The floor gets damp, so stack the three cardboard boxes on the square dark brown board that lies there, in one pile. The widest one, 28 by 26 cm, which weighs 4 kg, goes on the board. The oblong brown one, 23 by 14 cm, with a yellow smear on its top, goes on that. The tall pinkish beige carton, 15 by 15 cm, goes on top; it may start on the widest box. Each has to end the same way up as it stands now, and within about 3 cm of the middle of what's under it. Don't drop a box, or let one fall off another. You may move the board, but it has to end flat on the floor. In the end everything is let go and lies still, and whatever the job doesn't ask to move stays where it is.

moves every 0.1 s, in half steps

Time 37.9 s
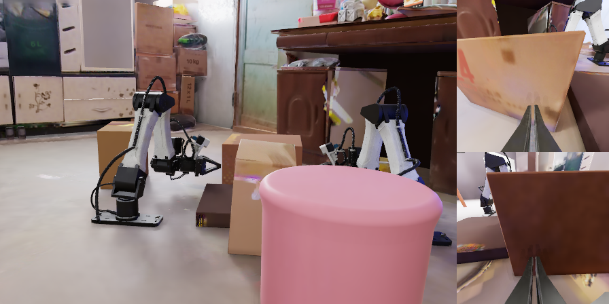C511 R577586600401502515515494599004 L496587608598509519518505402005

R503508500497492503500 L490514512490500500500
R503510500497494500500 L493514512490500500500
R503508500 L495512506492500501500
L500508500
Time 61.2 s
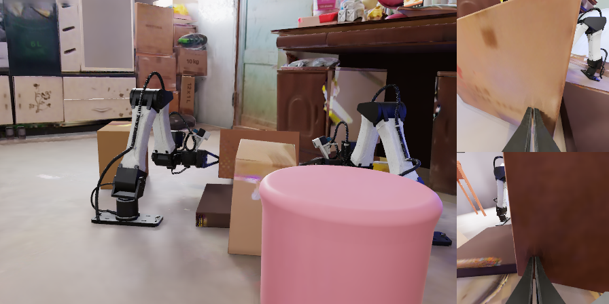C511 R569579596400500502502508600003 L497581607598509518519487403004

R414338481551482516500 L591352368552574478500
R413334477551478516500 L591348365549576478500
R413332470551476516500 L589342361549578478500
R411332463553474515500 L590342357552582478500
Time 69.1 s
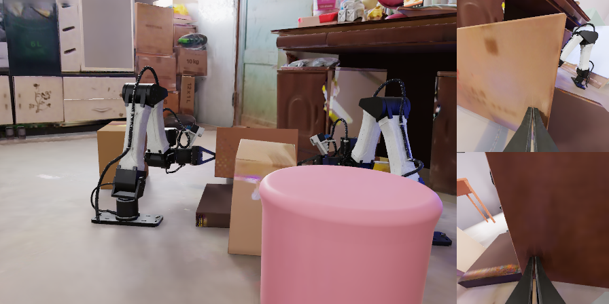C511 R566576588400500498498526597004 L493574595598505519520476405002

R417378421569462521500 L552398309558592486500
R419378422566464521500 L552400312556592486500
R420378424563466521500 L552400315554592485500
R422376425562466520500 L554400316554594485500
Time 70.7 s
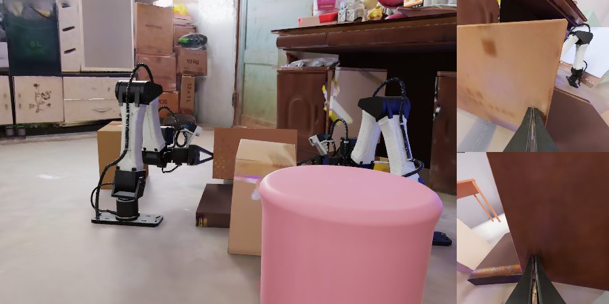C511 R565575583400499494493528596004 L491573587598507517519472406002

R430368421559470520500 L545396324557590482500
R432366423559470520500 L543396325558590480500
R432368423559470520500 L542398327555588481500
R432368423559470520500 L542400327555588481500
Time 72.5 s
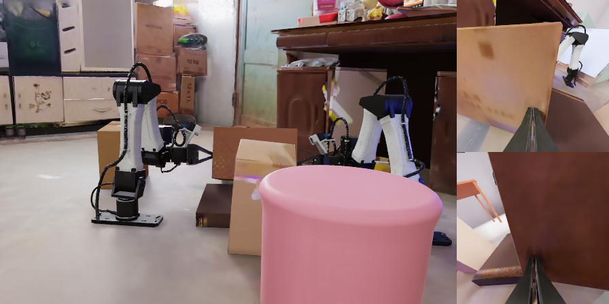C511 R564574580400499493493529596004 L491571583599506515516472405002

R435368410572462523500 L552408346568576481500
R435366410570462522500 L549406346565576481500
R436364408570462522500 L548402348562576481500
R436362408567462522500 L548400348559576482500
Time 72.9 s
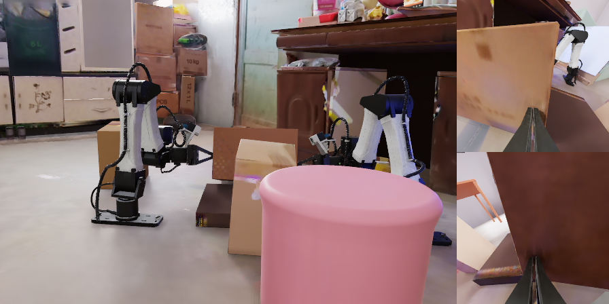C511 R565574579400499493493529595004 L491571582599506515516474405002

R434362407567462522500 L547400346557576482500
R434364407566462524500 L545402348554576482500
R434364407565462522500 L545404348551576482500
R434364407565462522500 L544404350551576482500
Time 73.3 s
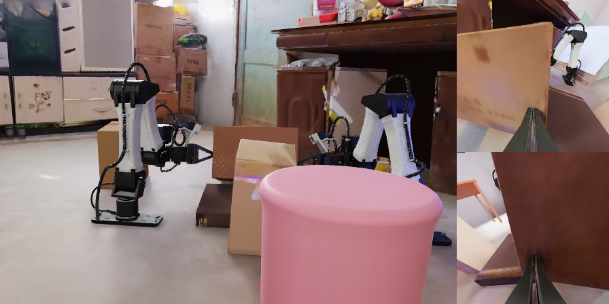C511 R565572578400499493493529596004 L491570580599506514515475404002

R437364406562464523500 L544402350550574484500
R437364406562464523500 L544402350548574483500
R437364406562464523500 L543402351548574483500
R436366408562464523500 L542404353548574483500
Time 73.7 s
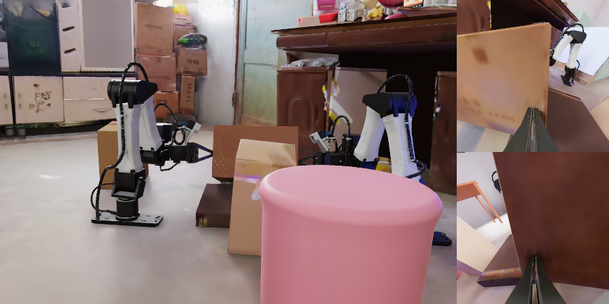C511 R565571577400499494494530595004 L491569579599506514515474404002

R436364408562464523500 L540402354548574483500
R437364406562464523500 L540402354547574484500
R437366406562464523500 L540404354545574483500
R439366408561464524500 L539404353545574483500
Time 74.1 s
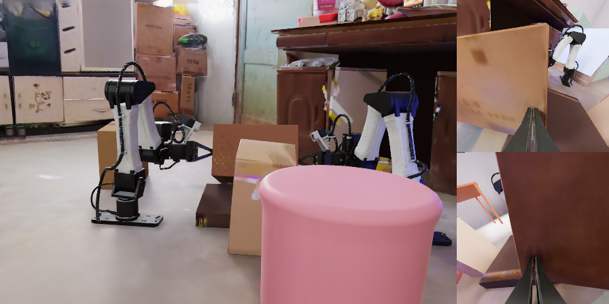C511 R564570576400499494494531595004 L491567578599506513514473405002

R439368408559464523500 L539406353545574483500
R439370408562464523500 L539408356548572483500
R439370411562464523500 L541408357548572483500
R439372413563464524500 L541410360548572483500
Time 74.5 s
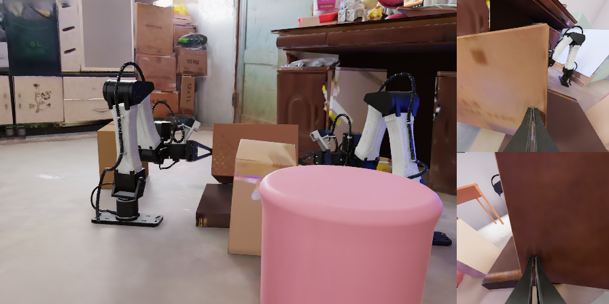C511 R564570575400498494494532594004 L491567577599506513514472405002

R441372415565464522500 L541410363548572483500
R441374415565464522500 L541412363548572483500
R441374415565464522500 L541412363550572484500
R441374415565464522500 L541412363550572484500
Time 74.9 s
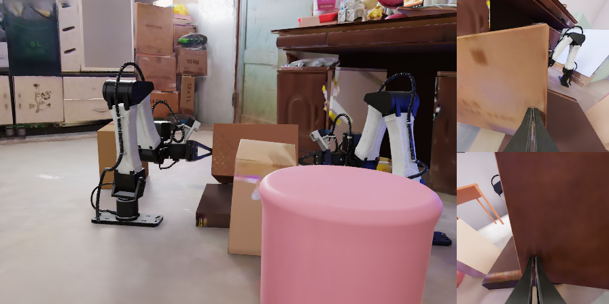C511 R564569575400498494494532594004 L491567576599506513514472405002

R440374416565464522500 L540412364548572483500
R440374416565464522500 L540412364549574481500
R440374416565464522500 L540412364549574481500
R440374416565464522500 L540412364549574481500
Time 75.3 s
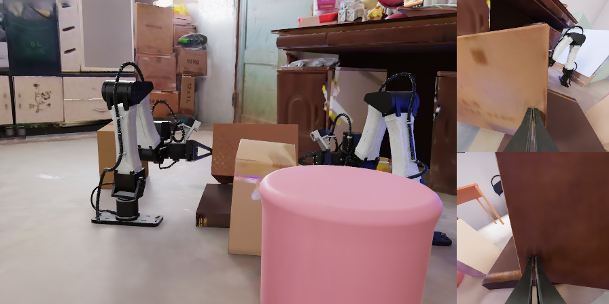C511 R564569575400498494494532594004 L491567576599506513515471405002

R441374415563464524500 L540412364551572482500
R439374413562464523500 L538412363551572482500
R439372413562464523500 L537410362549572481500
R439372411563464524500 L537410362549572481500
R439372411562464523500 L535408360548572483500
R439370408562464523500 L534408359548574483500
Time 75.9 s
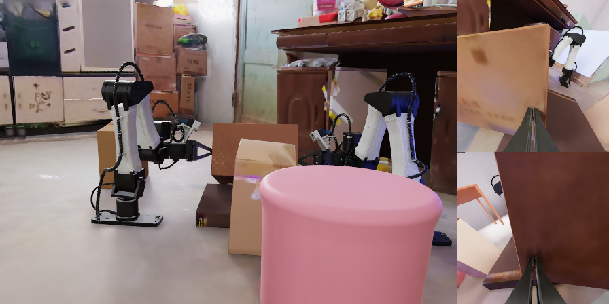C511 R564569575400498494493533594004 L491567576599506513515471405002

R439368408562464523500 L532406358548574483500
R439370408562466523500 L532406358548572483500
R439370408561466524500 L532406358548572483500
R439370408559466523500 L531406357548572483500
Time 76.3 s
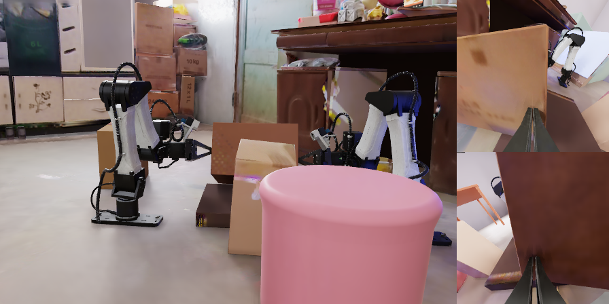C511 R564568574400498494494534594004 L490566575599506513514470406002

R439370408559466523500 L531406359548572483500
R440370409559466523500 L531406359545572483500
R440368409558466524500 L528404360545572483500
R440370409558466524500 L528404360545572483500
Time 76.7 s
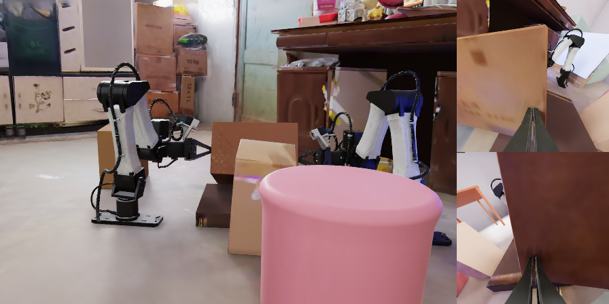C511 R563568573400498494494535593004 L490565573599506513514468406002

R442370407558466524500 L528404360545572483500
R442368407558466524500 L527404361547572484500
R443368409558466524500 L527402361547572484500
R443368409558466524500 L525402363547572484500
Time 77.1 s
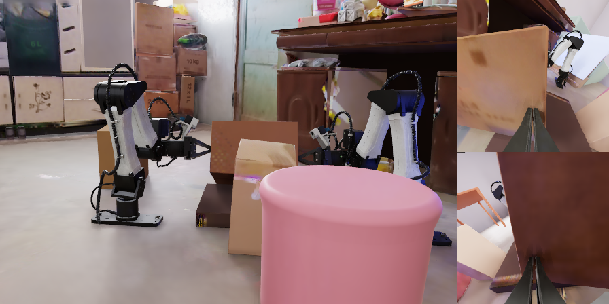C511 R563566571400498494494537593004 L489563572599506512513466407002

R443368409558468524500 L525402363547570484500
R443368409556468526500 L524402364548570483500
R443368409555468525500 L523400366548570483500
R445368410555468525500 L523400369548570483500
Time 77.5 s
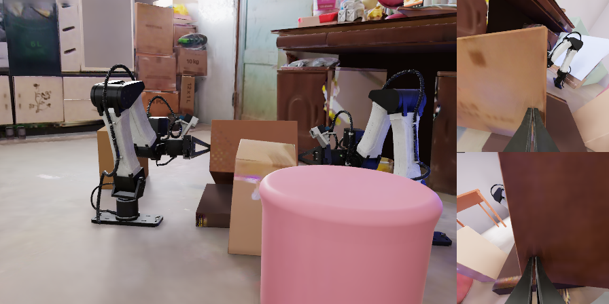C511 R563565571400498495494539592004 L489562571599506512513464408002

R445368410555468525500 L523396369548570483500
R446368408555466525500 L522394367548570483500
R446368408555466525500 L523390369548570483500
R446368408552466525500 L522388370548568483500
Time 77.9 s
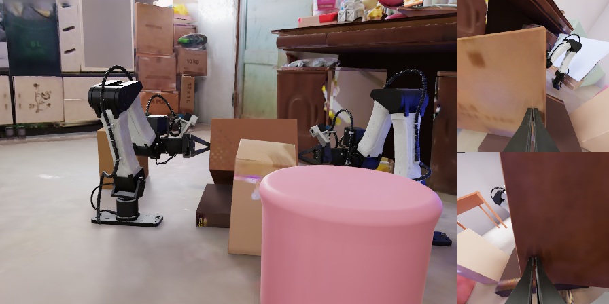C511 R562564570400497495495541591004 L489561570599506511512462408002

R448368410552468525500 L523386371549568481500
R448368410552468525500 L522382373551568482500
R449368411552468525500 L524380374551566482500
R450368409552468525500 L524376374554566482500
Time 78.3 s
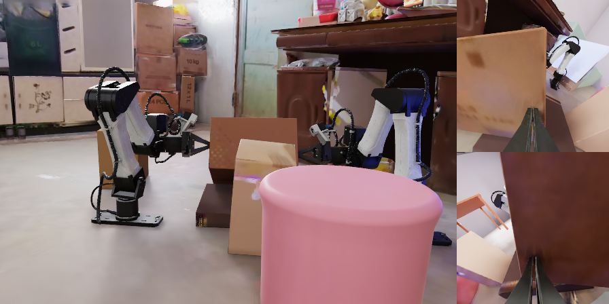C511 R562563569400497496495544590004 L489559568599506510512458410002

R449368411551468524500 L524372377552566481500
R451368412549468525500 L526370381552566481500
R452366414549468525500 L525366383552566481500
R452366414549468525500 L525362383554566482500
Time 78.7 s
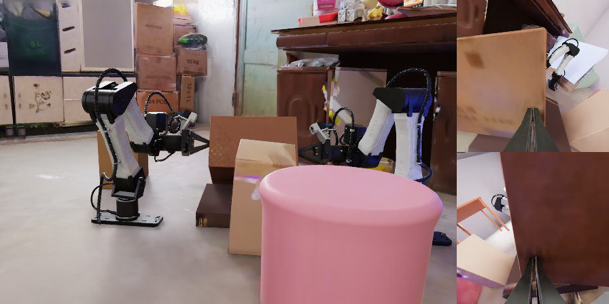C511 R562561569400496497495547588004 L488558568599506510511455411002

R452364414549468525500 L525358383555564481500
R453362412549468525500 L526356381555564481500
R452366411552466525500 L525362383556564479500
R452370411555466525500 L525366383559564479500
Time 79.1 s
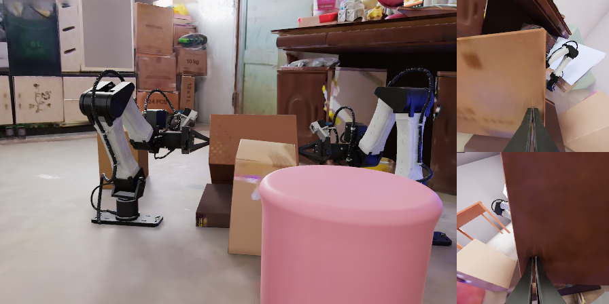C511 R562560569400496499497551586005 L488556567599506509511452413002

R453374409556464523500 L525368385562562479500
R453374409558464524500 L525370385563562477500
R453374409558464524500 L525370385563562477500
R453374409559464523500 L525370385563562477500
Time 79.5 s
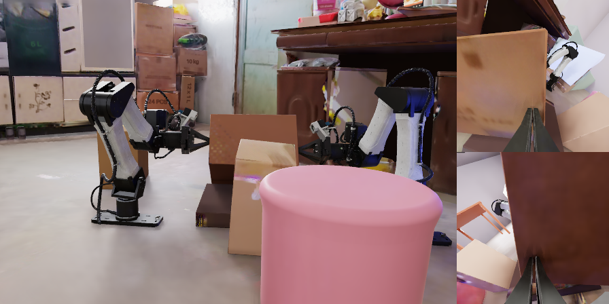C511 R562560569400496499497551586005 L488556567599506509511450414002

R453374409559464523500 L525370385565562478500
R453376409558464524500 L525370385566562477500
R453376409559464523500 L525370385568562478500
R453376409559464523500 L525370385568562478500
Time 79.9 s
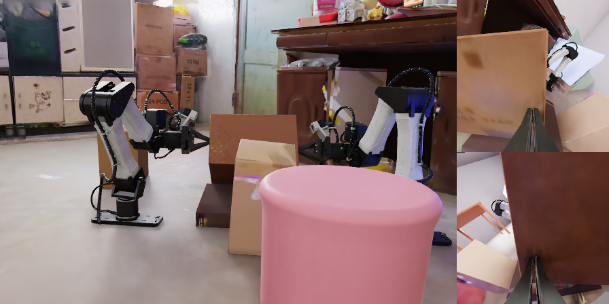C511 R562560569400496499497551586005 L488555567599506508510450414002

R453384409559466523500 L523386384565560481500
R453394412560468521500 L522404383562558481500
R455406411559468520500 L520420382558556486500
R456418412557468519500 L520434384553556487500
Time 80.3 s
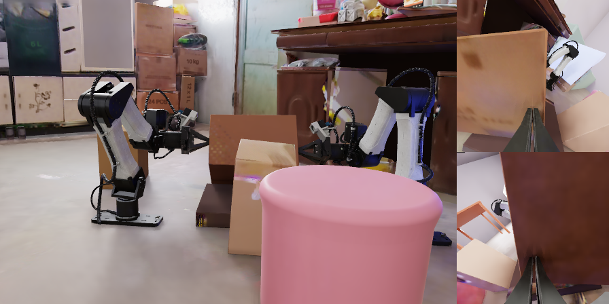C511 R562560568400496499497550586005 L488556566599508508511452413002

R458434416550468515500 L518450390545552490500
R460446423544468513500 L516462402538546492500
R462460430535468511500 L516476409528542495500
R463474438529470509500 L514486421520538498500
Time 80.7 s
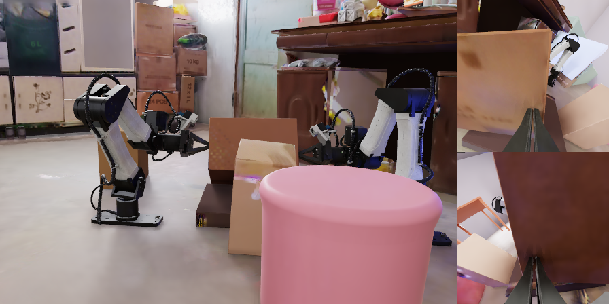C511 R562563565400497495495549587005 L488559562599511506510455411003

R465486445523472506500 L512498429513532500500
R469496453517476504500 L510506444507526504500
R469492459525482505500 L508504450513520503500
R471494463529484503500 L507508448516520503500
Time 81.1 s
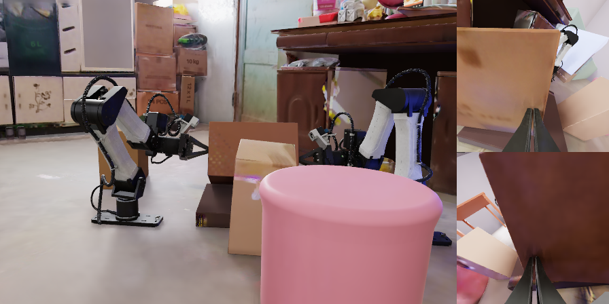C511 R562566562401498490490548587004 L488562559599514503509458410003

R472498456540484505500 L504512439520524504500
R470502452545484506500 L502514432527528502500
R471508450547484505500 L503516427530532501500
R470512452550484505500 L502514426534532500500
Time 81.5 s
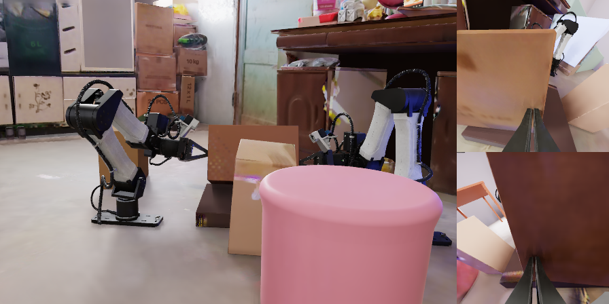C511 R561568559401500488489534594004 L488565555598518502507470405003

R470514455550486505500 L502512432538530498500
R470516457549486507500 L503512437539528496500
R472514461546488507500 L503510446541526495500
R471510466546490507500 L504504451539522493500
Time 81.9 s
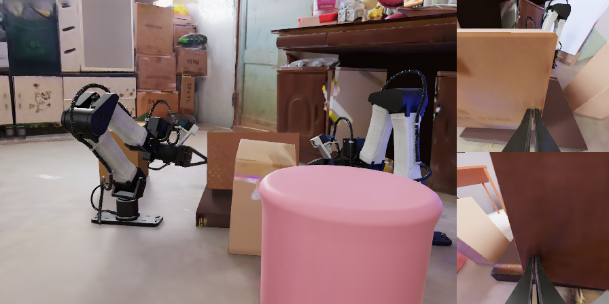C511 R561573554401502485486517598004 L487570550598520498501485401004

R472506471542490506500 L505498460540520492500
R472502474539492506500 L505492465539518491500
R471498479536492507500 L506488474539516491500
R471494481536492507500 L508482478537516489500
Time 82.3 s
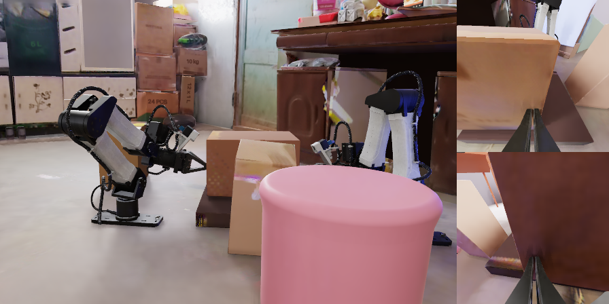C511 R561577551401504484484506599004 L487574546598522496497496400004

R473492483536492507500 L508478481540514489500
R473490485536492507500 L508474484541514488500
R475486487530492507500 L509470486537512487500
R473486485523492506500 L509470486529512487500
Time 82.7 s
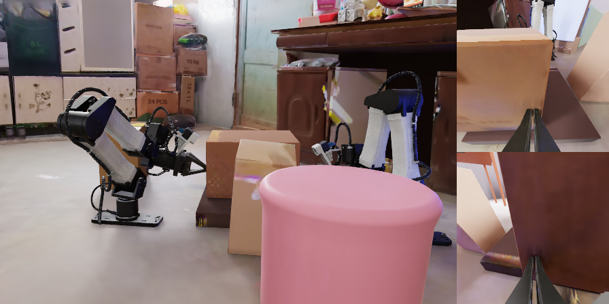C511 R561578551401504484483496599004 L487575546598522497495505400004

R473486485517492504500 L509470486523512488500
R473486485515492504500 L509470486522512489500
R473486485513492503500 L509470486520512488500
R473486485513492503500 L509470486519512490500
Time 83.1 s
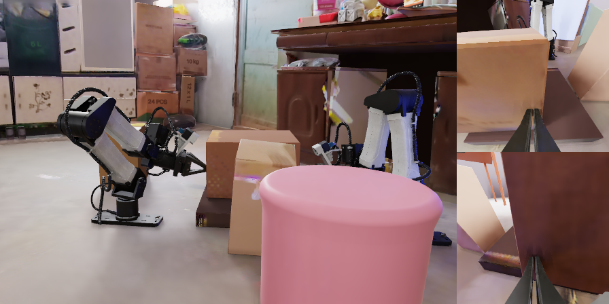C511 R561578551401504484483494598004 L487576546598522497495507400004

R475486487513492503500 L509470486517512488500
R473486485510492503500 L509470486517512488500
R485494490502490501500 L501492496504500501500
R497500495494490498500 L492514506491488511500
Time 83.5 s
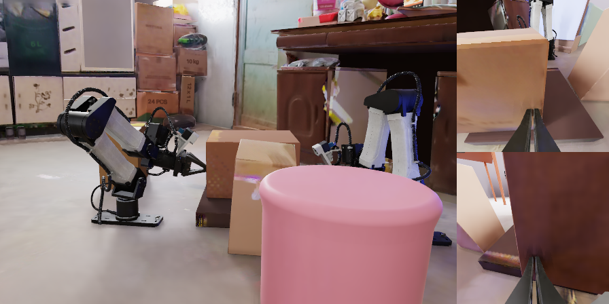C511 R561578551401504484483493598004 L487576546598522498496507400004

R515502494493490499500 L474518510488482508500
R534504494492492501500 L457520508484480507500
R535502508492494501500 L456516518486482501500
R532498524494498501500 L468514517487488497500
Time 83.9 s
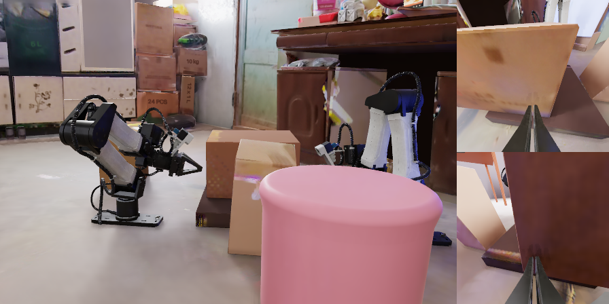C511 R564578552401504483483496598004 L481577552596525513511506401004

R518496535496500502500 L485508521489496491500
R509492549499500502500 L495504527492498491500
R503488559500502503500 L502496535499500489500
R503482562502504504500 L504488539502498488500
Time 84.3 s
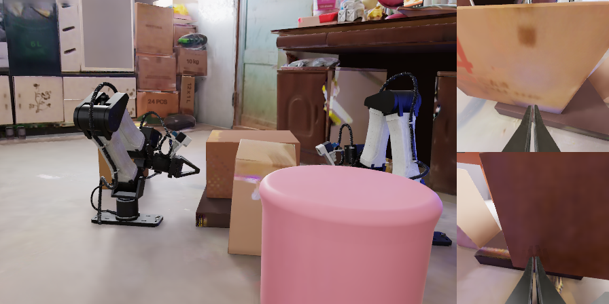C511 R565579559401504486486496599004 L479581559595526517518501402004

R503484562500504503500 L504482545506498487500
R505484563500504503500 L504478548506496487500
R505480566500504503500 L505474554509496486500
R505484566497506503500 L507470558509494486500
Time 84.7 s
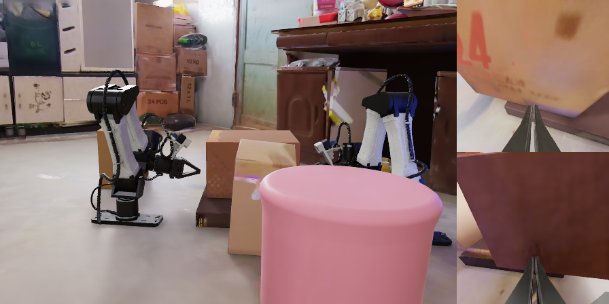C511 R565578568401503490490494599004 L479583567595523521522498402004

R502486564496506502500 L507468563510494488500
R502486564496506502500 L508464569513492487500
R498482566500506503500 L511466569513490487500
R498484566497508503500 L513470566512490489500
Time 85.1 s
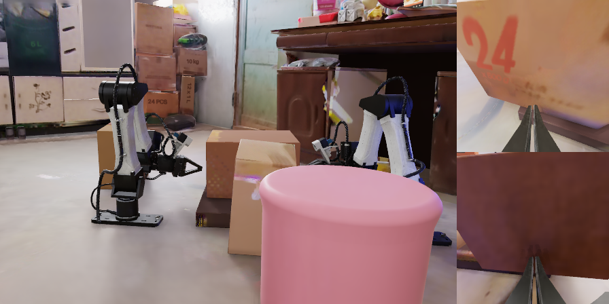C511 R565578576400502492492495600004 L480582576595519526527499404004

R494486560497508503500 L517470561512490489500
R493484559499508502500 L521470556510492490500
R497480547502508501500 L519472537509496492500
R500482534502506501500 L516474518506498492500
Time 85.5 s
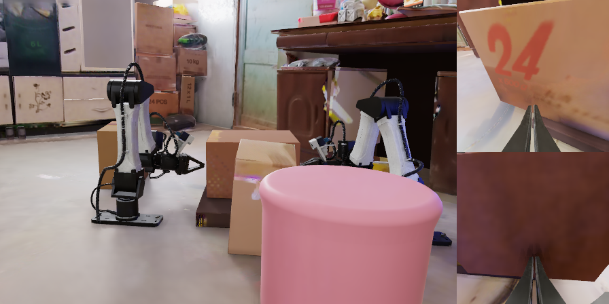C511 R563578582400501495495495600004 L482581584594516532532501405004

R503490521 L512478507505500494500
R503490518 L510484503
R503490518 L510490500
R503490518 L510490498
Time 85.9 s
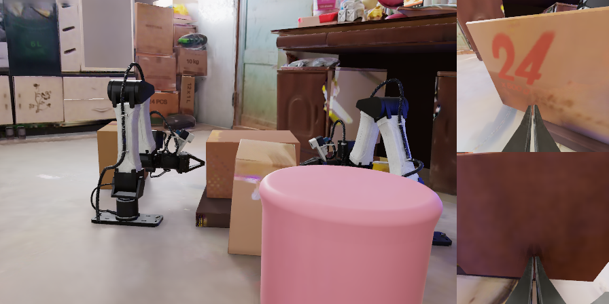C511 R563577583400501495495495600004 L482580585594514532532502405004

R503492515 L508492499
R504496511 L504494501
R502498504 L502496501
hold
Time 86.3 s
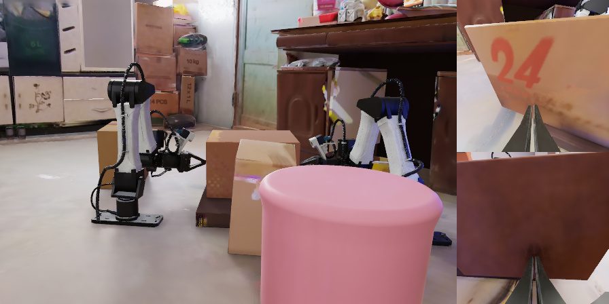C511 R564577584400501496496496600004 L483579585594513532532502405004

hold
hold
hold
hold
R493496499502494501500 L516500500499508504500
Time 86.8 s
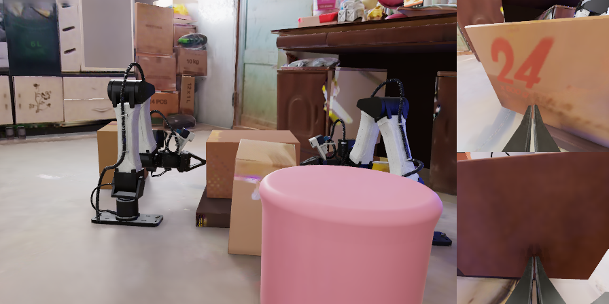C511 R564577584400501496496497600004 L483579585594513532532502405004

R483496499502488501500 L528500500498514509500
R480498496500486503500 L533502498497516510500
R481506489499486502500 L525508492495514512500
R483510480497486500500 L514510483496514507500
